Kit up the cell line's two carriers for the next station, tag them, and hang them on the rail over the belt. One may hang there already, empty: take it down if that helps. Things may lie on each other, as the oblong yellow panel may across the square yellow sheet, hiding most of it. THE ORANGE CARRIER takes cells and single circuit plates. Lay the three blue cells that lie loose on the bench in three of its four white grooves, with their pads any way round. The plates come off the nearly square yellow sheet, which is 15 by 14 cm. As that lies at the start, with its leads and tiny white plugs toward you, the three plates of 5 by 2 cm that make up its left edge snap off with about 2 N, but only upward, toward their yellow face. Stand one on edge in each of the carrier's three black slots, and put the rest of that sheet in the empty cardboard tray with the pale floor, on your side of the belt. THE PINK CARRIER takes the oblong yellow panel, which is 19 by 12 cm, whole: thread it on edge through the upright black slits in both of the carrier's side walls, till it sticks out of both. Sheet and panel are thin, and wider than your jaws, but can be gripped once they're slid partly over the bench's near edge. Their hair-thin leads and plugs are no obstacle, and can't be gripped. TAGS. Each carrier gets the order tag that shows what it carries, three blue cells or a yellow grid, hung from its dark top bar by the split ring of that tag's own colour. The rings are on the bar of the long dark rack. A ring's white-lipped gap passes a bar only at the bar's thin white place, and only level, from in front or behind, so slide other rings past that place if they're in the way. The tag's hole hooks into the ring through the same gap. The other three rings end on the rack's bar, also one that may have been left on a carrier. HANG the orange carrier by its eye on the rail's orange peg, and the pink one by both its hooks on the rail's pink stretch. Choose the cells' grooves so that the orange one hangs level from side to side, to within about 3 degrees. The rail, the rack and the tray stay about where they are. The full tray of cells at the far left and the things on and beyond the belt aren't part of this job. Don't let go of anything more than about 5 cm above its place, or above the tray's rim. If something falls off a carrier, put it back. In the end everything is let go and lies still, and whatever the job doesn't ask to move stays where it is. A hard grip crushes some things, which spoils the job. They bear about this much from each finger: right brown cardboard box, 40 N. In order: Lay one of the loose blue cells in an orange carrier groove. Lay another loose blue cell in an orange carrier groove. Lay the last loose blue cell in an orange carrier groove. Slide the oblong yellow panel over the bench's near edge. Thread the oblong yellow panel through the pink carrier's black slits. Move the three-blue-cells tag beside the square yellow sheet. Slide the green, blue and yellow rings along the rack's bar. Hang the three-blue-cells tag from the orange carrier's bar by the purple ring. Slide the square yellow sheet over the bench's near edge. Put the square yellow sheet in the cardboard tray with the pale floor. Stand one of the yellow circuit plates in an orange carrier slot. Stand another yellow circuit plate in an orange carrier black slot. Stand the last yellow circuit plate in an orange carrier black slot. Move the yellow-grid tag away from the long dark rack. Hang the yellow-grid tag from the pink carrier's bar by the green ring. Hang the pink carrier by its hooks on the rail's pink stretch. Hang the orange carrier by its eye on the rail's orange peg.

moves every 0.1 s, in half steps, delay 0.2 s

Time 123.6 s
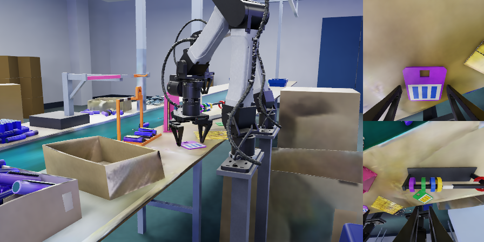C510 R528533611510599494564499577020 L510566497499600501587500549086

L505504494498500498495
L505504494498500498495
L505504494498500498490
L505500494498500498490
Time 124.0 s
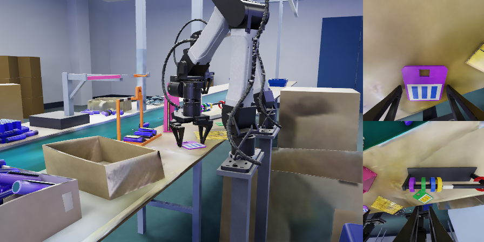C510 R528533611510599494564499577020 L510566497499600501587501550082

L505500494498500498490
L503500494498500498490
L503500494498500498490
L504500496498500498490
